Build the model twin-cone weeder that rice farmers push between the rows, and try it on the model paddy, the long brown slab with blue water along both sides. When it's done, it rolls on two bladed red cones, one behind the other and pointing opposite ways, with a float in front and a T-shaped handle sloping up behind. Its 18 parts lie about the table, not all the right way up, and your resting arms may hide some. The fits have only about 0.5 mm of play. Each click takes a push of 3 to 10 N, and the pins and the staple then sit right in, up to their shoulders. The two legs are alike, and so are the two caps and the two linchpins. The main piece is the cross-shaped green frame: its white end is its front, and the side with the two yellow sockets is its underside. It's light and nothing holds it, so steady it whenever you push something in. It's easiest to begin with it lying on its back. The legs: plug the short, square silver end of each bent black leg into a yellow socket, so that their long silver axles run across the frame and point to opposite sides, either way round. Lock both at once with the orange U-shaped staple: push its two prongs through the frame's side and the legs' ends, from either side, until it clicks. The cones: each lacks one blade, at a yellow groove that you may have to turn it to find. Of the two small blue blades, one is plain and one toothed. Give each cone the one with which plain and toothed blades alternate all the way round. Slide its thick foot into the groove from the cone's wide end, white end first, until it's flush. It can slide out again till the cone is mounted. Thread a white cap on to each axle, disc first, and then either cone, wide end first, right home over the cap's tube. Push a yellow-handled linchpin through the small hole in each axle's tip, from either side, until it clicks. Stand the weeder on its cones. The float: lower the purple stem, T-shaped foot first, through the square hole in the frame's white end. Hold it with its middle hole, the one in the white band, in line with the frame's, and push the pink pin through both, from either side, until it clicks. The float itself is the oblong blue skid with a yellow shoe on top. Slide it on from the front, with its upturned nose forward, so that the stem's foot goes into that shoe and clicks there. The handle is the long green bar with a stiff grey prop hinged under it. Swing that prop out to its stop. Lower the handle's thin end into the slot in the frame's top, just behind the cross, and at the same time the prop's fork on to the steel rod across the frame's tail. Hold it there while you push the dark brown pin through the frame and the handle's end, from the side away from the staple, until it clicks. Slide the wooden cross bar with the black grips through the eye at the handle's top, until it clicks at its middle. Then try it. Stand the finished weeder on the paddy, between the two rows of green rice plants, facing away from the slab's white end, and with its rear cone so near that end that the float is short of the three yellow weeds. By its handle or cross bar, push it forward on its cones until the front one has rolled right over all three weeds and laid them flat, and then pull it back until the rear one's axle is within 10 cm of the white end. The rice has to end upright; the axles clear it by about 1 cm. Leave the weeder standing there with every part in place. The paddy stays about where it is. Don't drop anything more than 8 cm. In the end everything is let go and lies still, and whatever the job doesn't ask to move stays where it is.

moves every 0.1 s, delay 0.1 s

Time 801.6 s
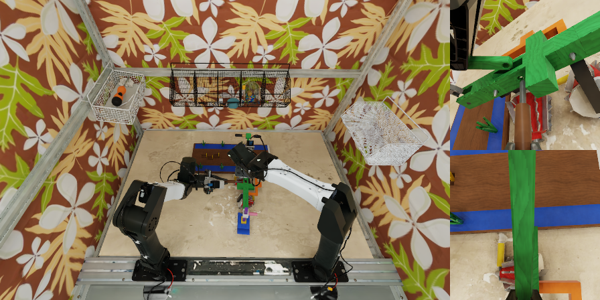C551 R525681369502581559600502494009 L504692358595527516496559419013

R501506500
R501506500
R501506500
R501506500
R501506500
R500505500
R500504500
R500504499
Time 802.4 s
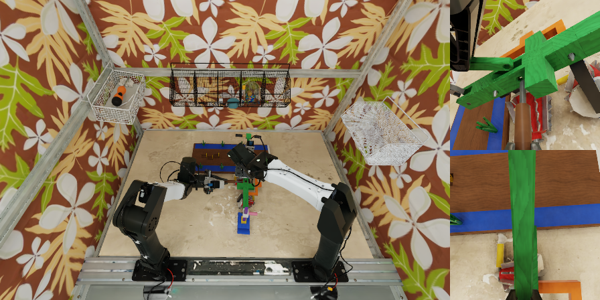C551 R525681370503580560600502493009 L504692358595527516496559419013

R500504499
R500504499
R500504499
R500504499
R500504499
R500504499
R500504499
R501504499
R503504500
R503504500
R503504499
R503504499
R503504499
R503504499
R503504499
R503504499
R503504499
R503503499
R502501500
R502499500
R502498500497500500492
R502496501
R502495501497500500492
R502495500
R501495500
